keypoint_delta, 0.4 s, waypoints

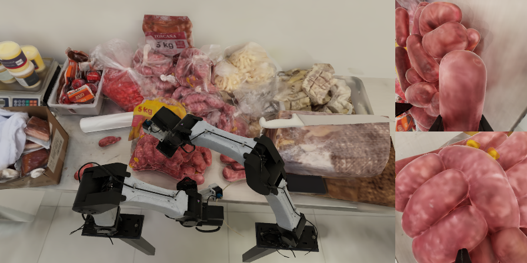R -129 791 438, -40 89 22, 49 1 87, 0. L -39 821 306, -7 61 79, 7 80 -60, 33. Camera 914, 0 84 54, 100 0 0

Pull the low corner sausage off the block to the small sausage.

R492507502494497503494497503 L498501501496490509500497500
